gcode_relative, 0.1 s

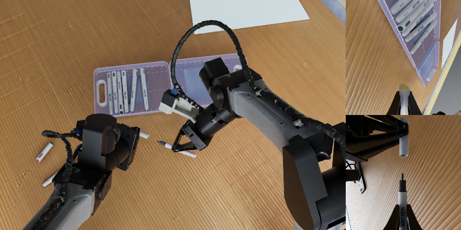R 301 -12 76, -25 69 -68, 64 -41 -65, 11. L 349 86 68, 61 -39 -69, 60 -34 72, 12. Camera 76 22 798, 39 -4 -92, -10 -99 0

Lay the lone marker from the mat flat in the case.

T1 G91 G1 X0.0 Y0.0 Z0.0 A-0.1 B0.0 C0.0 S0.0
T2 G91 G1 X-0.8 Y-1.0 Z-0.2 A0.0 B0.0 C0.0 S0.0
